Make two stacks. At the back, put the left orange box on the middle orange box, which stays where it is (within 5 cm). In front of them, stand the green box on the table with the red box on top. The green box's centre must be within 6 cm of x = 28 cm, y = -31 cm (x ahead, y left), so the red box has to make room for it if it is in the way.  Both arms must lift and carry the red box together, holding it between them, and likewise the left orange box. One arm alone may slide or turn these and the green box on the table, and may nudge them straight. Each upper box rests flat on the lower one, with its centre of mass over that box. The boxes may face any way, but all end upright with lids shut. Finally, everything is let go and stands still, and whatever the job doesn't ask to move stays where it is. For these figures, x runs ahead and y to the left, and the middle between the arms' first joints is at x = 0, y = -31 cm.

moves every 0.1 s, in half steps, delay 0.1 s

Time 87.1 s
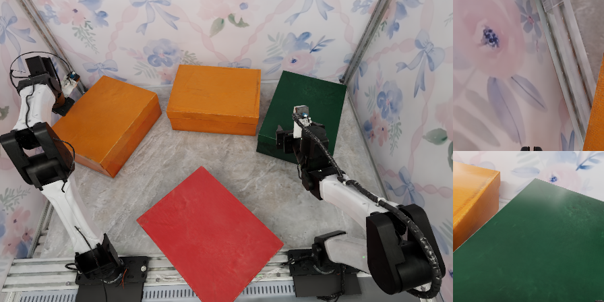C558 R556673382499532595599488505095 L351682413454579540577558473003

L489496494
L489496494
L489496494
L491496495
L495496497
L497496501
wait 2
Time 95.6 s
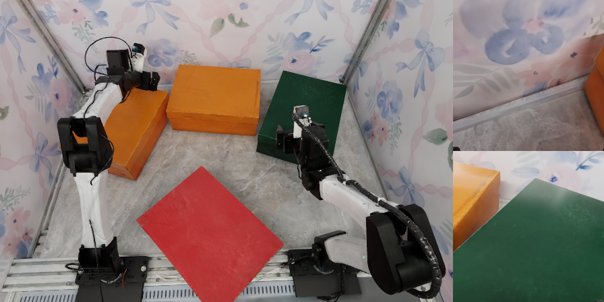C558 R556673382499532595599488505095 L426680451518557580596508473093

hold
L508512506496502498500
L515524515491504495500
L518546518485506494500
L519562515479506496500
L512558502477504497500
L508548493474504498500
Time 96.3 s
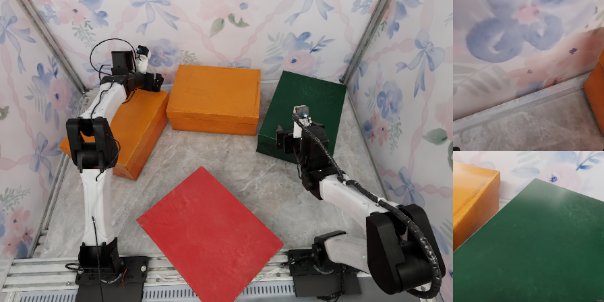C558 R556673382499532595599488505095 L429687455521560577595505470093

L498576461459502501500
L490612432444502503500
L486600405445506505500
L484588388450510510500
L486580367444516512500
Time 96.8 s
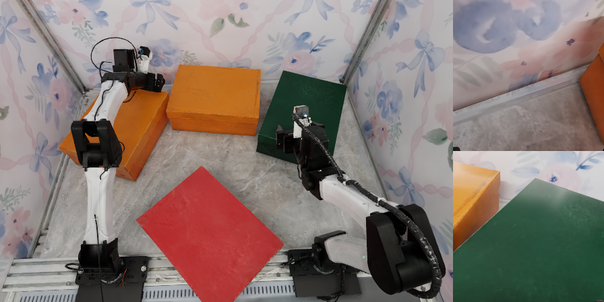C558 R556673382499532595599488505095 L429689454523565572595501469093

L482576357442518517500
L475572357438518520500
L470570349434516522500
L467564341433516524500
L466560336433516526500
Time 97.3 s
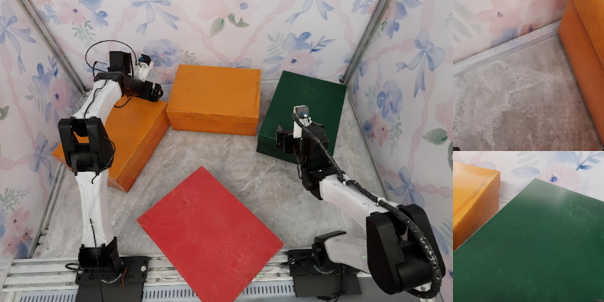C558 R556673382499532595599488505095 L429690439525577559592500461093

L466558336435516525500
L463554341440516525500
L465552358446514522500
L466548374450510522500
L466544392457508518500
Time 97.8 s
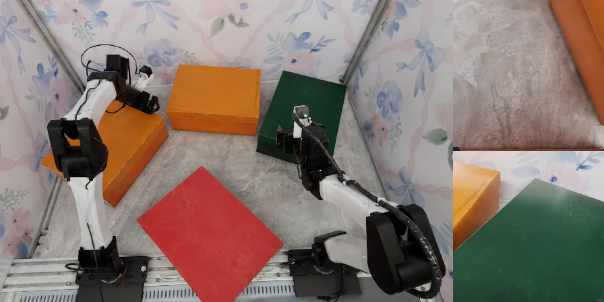C558 R556673382499532595599488505095 L428691422522587543588500453093

L467540402459506517500
L469536412463504515500
L469534421467502512500
L483518455474498511500
L497502489480494508500
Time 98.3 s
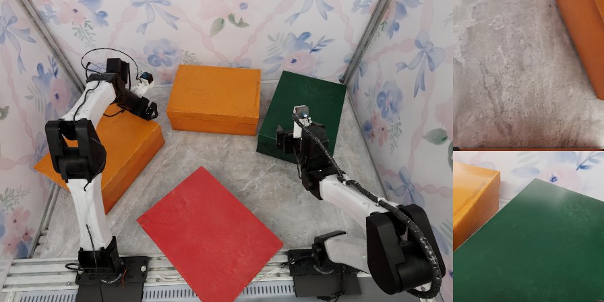C558 R556673382499532595599488505095 L427693416520591536587501450093

L494484503487486507500
L487470511497480505500
L463444506503464506500
L438420511509448505500
L404410507511428501500
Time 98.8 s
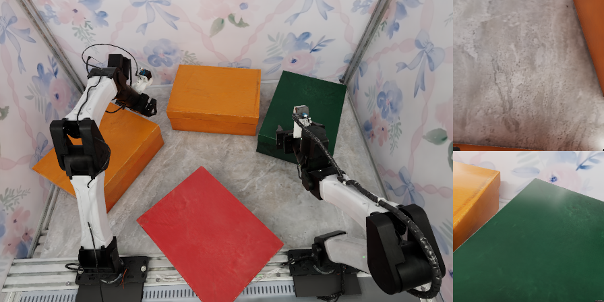C558 R556673382499532595599488505095 L425691419514592536592502460093

L377408497511414497500
L354422483510404494500
L345422478511398492500
L353432475513398489500
L357448471511398488500
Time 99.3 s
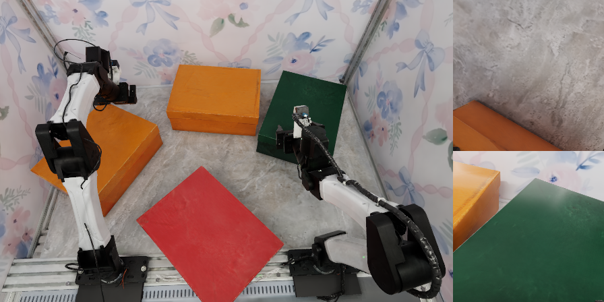C558 R556673382499532595599488505095 L405683421498590543600498509093

L362460471514400487500
L364464472515400488500
L376468474517408489500
L386472472516416490500
L410478478513432493500
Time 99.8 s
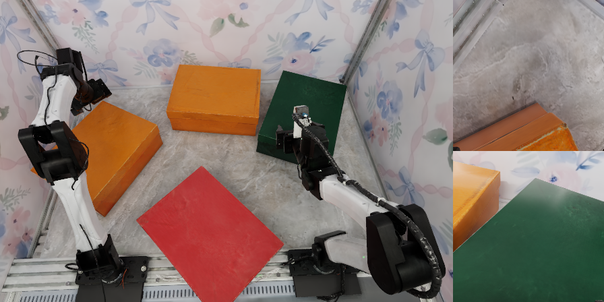C558 R556673382499532595599488505095 L380682418481589542577487562093

L431482480509448496500
L454484485505466498500
L469484491504478502500
L475484492503486504500
L477484493500490504500
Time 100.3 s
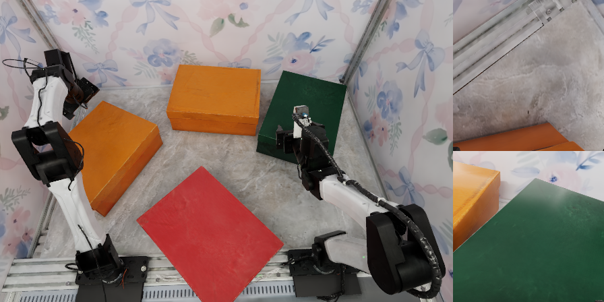C558 R556673382499532595599488505095 L373682416476588541559480578093

L478486491499492506500
L478486491499494506500
L479488489497494505500
L479490489497494505500
L479488489497494505500
L479488489497494505500
L479490489497494505500
L479490489497494505500
L480490487497494505500
L480490487497494505500
L480490487497494505500
L480490487497494505500
L480490487496496507500
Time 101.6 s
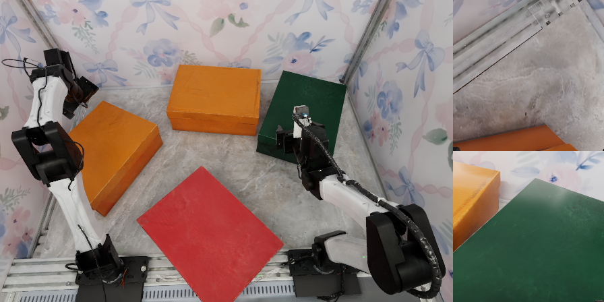C558 R556673382499532595599488505095 L372681417475588541557479579093

L481490488497496505500
L485490490
L488490492
L490492493
L492492494
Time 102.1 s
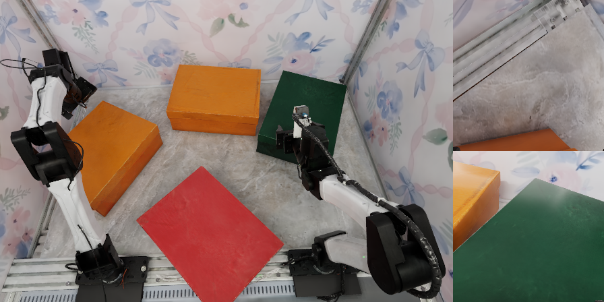C558 R556673382499532595599488505095 L371681416473587541557480580093

L493492492
L493492492
L493492492
L493508496495500502500
L491524500491500500500
L488552505487502500500
L487578504483502498500
L491586495479502496500
L497574494479502496500
L517548484480508494500
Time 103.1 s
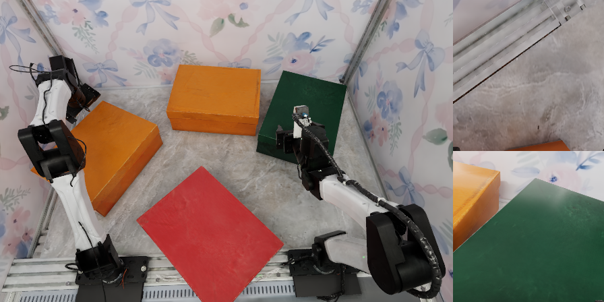C558 R556673382499532595599488505095 L369692417475591534556485581093

L535532475477514493500
L568524465480522492500
L588522460481528493500
L614520453482534491500
L630514450483538489500
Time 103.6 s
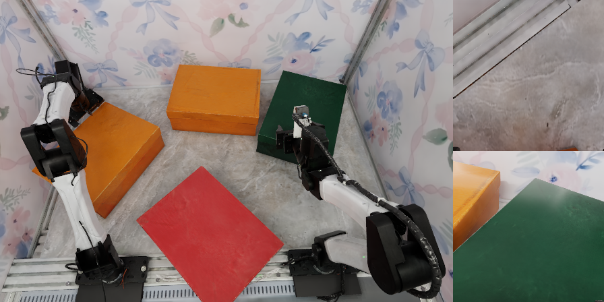C558 R556673382499532595599488505095 L372696415476592530560489579093

L629508452482538486500
L617500453482536482500
L607496450480532478500
L603492441478532477500
L607488441481532481500
